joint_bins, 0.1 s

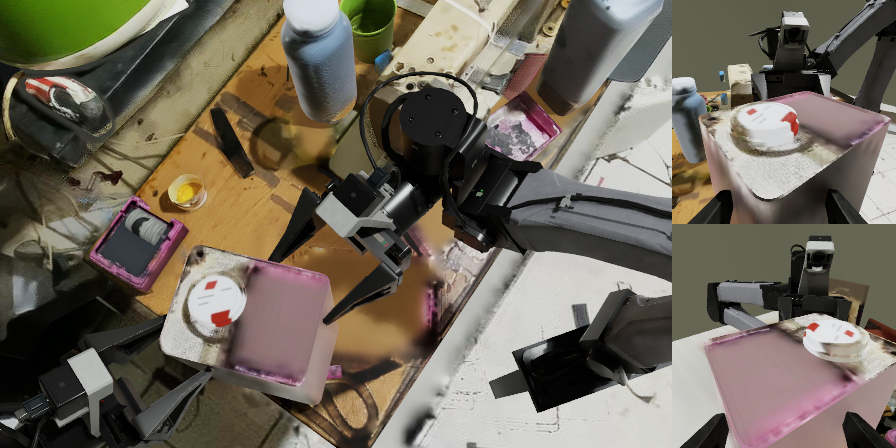R joints 36 80 41 35 -78 -5, 151 10 252, -41 91 0, 91 41 0, 74. L joints -10 15 19 -5 62 0, 131 139 252, 30 -95 -2, -95 -30 3, 60. Camera 7 -11 853, 30 -4 -95, -32 -94 -6

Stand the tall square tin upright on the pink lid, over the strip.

128 128 128 128 128 126 195 128 127 127 127 129 130 160
